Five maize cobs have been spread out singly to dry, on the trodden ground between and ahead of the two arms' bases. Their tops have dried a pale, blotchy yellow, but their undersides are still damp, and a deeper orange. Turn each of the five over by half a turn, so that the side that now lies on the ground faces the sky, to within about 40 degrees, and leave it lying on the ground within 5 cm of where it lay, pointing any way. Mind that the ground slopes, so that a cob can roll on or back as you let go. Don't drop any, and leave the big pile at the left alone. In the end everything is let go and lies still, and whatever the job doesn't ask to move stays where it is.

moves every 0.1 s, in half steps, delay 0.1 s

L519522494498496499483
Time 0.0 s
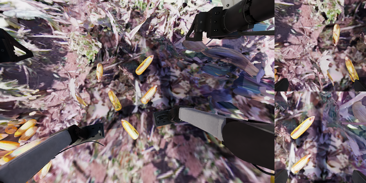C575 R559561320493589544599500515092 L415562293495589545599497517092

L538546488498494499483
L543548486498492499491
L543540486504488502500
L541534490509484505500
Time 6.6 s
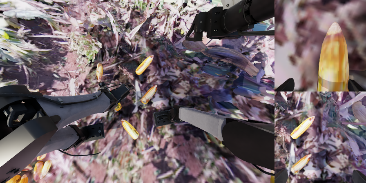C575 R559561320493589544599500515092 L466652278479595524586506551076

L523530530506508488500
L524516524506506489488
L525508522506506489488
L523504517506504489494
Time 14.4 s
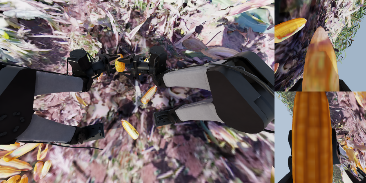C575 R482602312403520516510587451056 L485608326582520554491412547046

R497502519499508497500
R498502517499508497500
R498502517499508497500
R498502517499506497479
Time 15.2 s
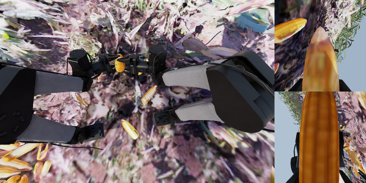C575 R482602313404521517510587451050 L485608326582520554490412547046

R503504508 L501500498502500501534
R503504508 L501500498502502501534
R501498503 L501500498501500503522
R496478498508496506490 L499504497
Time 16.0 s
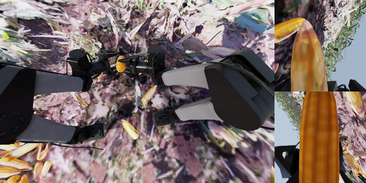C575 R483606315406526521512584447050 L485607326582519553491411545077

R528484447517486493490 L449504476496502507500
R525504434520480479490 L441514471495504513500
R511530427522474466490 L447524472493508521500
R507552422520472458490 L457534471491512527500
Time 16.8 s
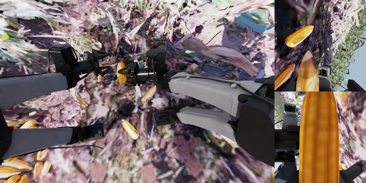C575 R484608299411545509541586470050 L470607324580533551512409540075

R498548452531478453490 L450544478493518539500
R499550454530478452490 L450546478492518541500
R499548459530478452490 L448550484493518544500
R499548463531480453490 L446560483490516545500
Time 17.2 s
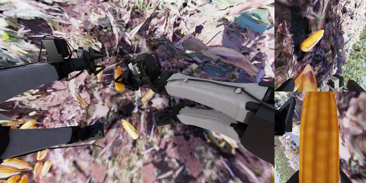C575 R481614290421562505561578488050 L463609324576546546533412534075

R500554466531480453490 L446572483488516545500
R503564468529480450490 L446582483485514546500
R506570471527480449490 L446584483482514547500
R507568474529482450490 L446578487485514546500
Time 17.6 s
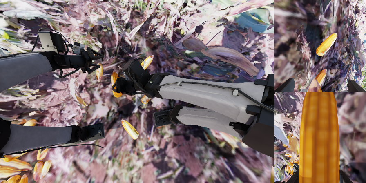C575 R478619284432573505573568504050 L458613325569559543552419528075

R508564477530482450490 L445576489487514547500
R509564478531480449490 L445578489487514547500
R511566483531480449490 L445580489487512547500
R514566487532480447490 L446580492487512547500
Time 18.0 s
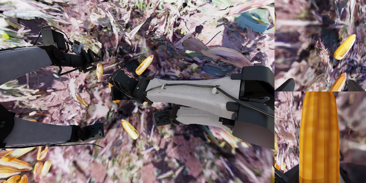C575 R475628278449585508584548524050 L450621327555574539573435521075

R518570487532482447490 L447578493487512547500
R522570489532482447490 L448578495488512545500
R526570493535480446490 L451578495489512546500
R530570498536480444490 L456580493488514548500
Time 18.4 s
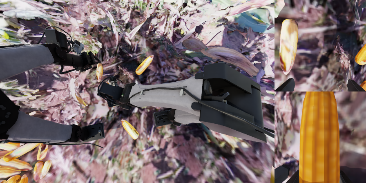C575 R472636274462592514588531537050 L444628328542583538585449517075

R533570502530484450490 L464576495490512545500
R536566505527488458490 L469570499492512541500
R541558508521492464490 L470562502495508536500
R540544510518494469490 L473552499495504527500
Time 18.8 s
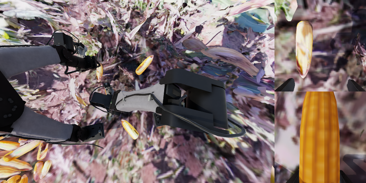C575 R471646272477595522588511547050 L440636329526590535595469509075

R536536510515496476490 L478550495495504522500
R533532510513498480490 L482552491492502520500
R533532510512498481490 L487556486490502519500
R529534509511498483490 L488560480488502519500
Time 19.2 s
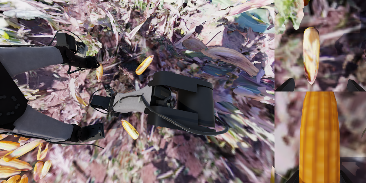C575 R472649272480595523587506548050 L438637331519591537597477506075

R528532508510498485490 L488560480489502517500
R528534508510498485490 L485560476487500516500
R529532506510498485490 L487558477487500516500
R530528507510498485490 L488552476487500511500
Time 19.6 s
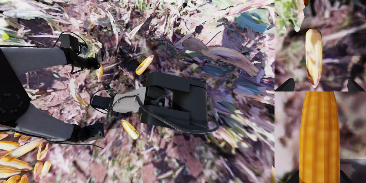C575 R472652272480595523587506548050 L438640332514591538598483503075

R533522506510498485490 L491548475486498509500
R534518509510498485490 L491546475486498506500
R535518507510498485490 L492546473486496506500
R537520506510498485490 L492546473487498504500
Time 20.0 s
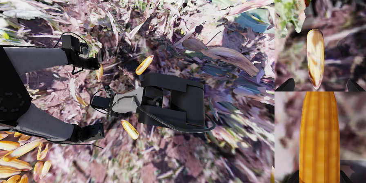C575 R471652272479595524587507548050 L437641332513592538599485503075

R539520507509498482490 L493540474487498504500
R537520506508500484490 L497522485492498503500
R535518502506500485490 L497506496
R530512500502500488490
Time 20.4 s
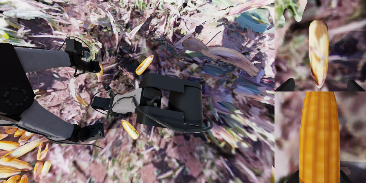C575 R473654273483595527587502549050 L436646329511594533599487504075

R519506499500500491490
R512502499
R510502498
R505502498
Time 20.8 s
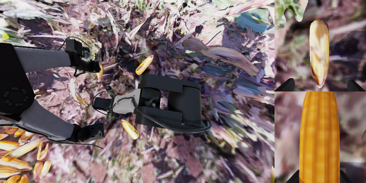C575 R475654273485595528587499549050 L436646329510594533599487504075

hold
hold
hold
hold
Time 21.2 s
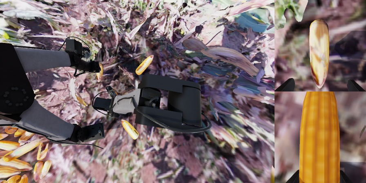C575 R475655273486595528587498549050 L436646329510594533599487504075

R497504501
R497508501
R497512501
R496512500
R500500500500500500490
hold
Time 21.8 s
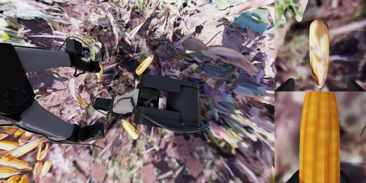C575 R476656273487595528587497549050 L436646329510594533599487504075

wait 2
R497500501499500502527 L501524516503498499500
R497500501499500502527 L500548534
R497500501499500502519 L502568553507496499500
L499546558513498500500
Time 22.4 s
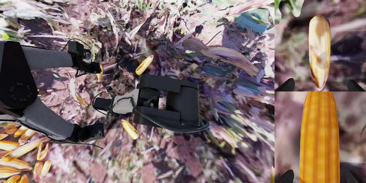C575 R476656273487595528587497549075 L437654328511595528599487506075

L500536572520498501500
L499534583524498501500
L499532579521498502500
R501496498 L500536565517498502500
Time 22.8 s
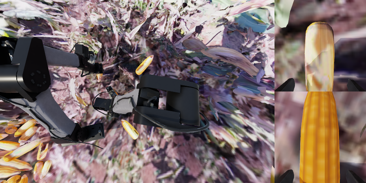C575 R476656273487595528587497549075 L437662335511594531599486506075

R499490497 L498532560515498501500
R500480496 L496524559515498501500
R500472496 L497518548512498502500
R500460496 L497506537512498502500
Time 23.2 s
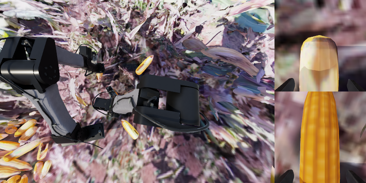C575 R476656273487595528587497549075 L438668339511594532599486507075

R498448495 L497496532512500502500
R497438494 L496494529512500502489
R497432492 L497494528510500503489
R496426491 L496494525510500503486
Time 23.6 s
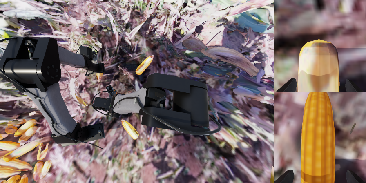C575 R477650273488595528587497549075 L438669340511594533599486507064

R492420489 L496494525510500503491
R492418489 L496496521508500502473
R497420489 L497498514506500501477
R503422499494510512500 L501478507504500500486
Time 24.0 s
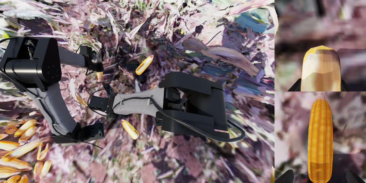C575 R476641272486595528586498551075 L437668342509593536599487507048

R506424510485516524500 L503458506503500499486
R512428520477522535500 L510432503502498492486
R524440524471524539500 L516406499500496482490
R523450521469524542500 L527386496500490470490
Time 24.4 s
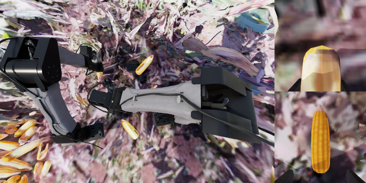C575 R478632275479594525589508545075 L437668342510593535599487507048

R510450516469522547500 L535370498500488457490
R502446517469520551500 L540372496500484448490
R499442520469520556500 L547382488497484444490
R499442520469518556500 L550388483497482442490
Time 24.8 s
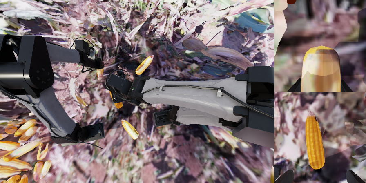C575 R485627281466592518591527530075 L442656342522591535595472513048

R497442519469518556500 L557390478497482442490
R495440518469516558500 L563392474496484439490
R497440519471516559500 L565398466494484438490
R498438521471514559500 L568404461492484437490
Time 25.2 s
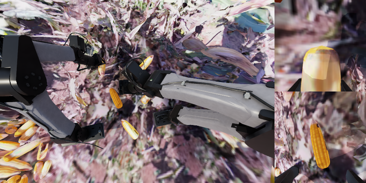C575 R490622287450586513587548512075 L449646341539584537585451522048

R495434522473514560500 L569406459492484437490
R494432524475512561500 L572402466497484437490
R497430523475512561500 L572396475501484437490
R499428524476512562500 L577392482506486437490
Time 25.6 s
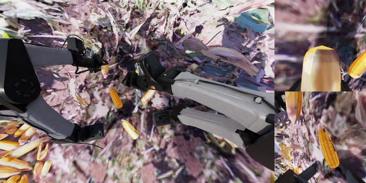C575 R495617294433573511573568491075 L457639334556575536565434537048

R499426527476512562500 L581388484508486437490
R499424527479510561500 L581388484508488437490
R500422530481510562500 L578386484508488437490
R500424530481510562500 L576382488511488436490
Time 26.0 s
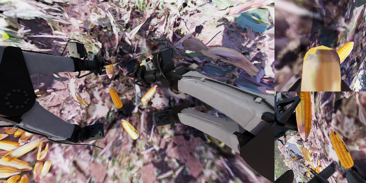C575 R499612301420558514554580473075 L467633330568561540543422546048

R502426530481510562500 L574380487511488436490
R498430530483508559500 L568378486512490438490
R494434529486504553500 L559380490515492445490
R490438524489502546500 L550384495516494452490
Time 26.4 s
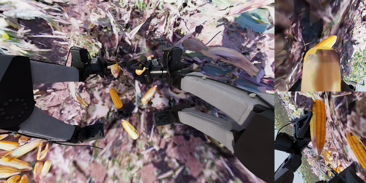C575 R501607307411541519531585458075 L476626327576546546518417553048

R488444514497498537500 L535396498519498463490
R486452506499496531500 L529400497518500469490
R486460502500494525500 L525406495519502472490
R486464502500494522500 L525410491520502474490
